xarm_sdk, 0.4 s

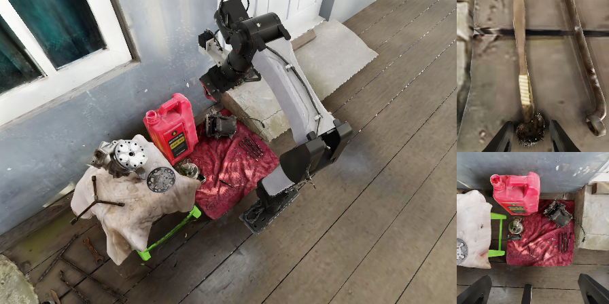R 279 -336 528, 50 3 -87, 3 -100 -1, 92. L 190 423 11, 42 1 -91, 2 -100 0, 41. Camera -120 -17 1014, 39 -34 -85, -66 -75 -1
right.set_servo_cartesian([279.3, -336.5, 527.6, -179.3, -29.9, 1.6])
right.set_gripper_position(850)
left.set_servo_cartesian([190.3, 423.1, 10.6, 179.7, -24.9, 1.4])
left.set_gripper_position(376)

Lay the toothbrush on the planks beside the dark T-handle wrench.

right.set_servo_cartesian([279.3, -336.4, 527.7, -179.3, -29.9, 1.6])
left.set_servo_cartesian([199.1, 423.2, 55.6, 179.8, -27.9, 0.2])
left.set_gripper_position(385)
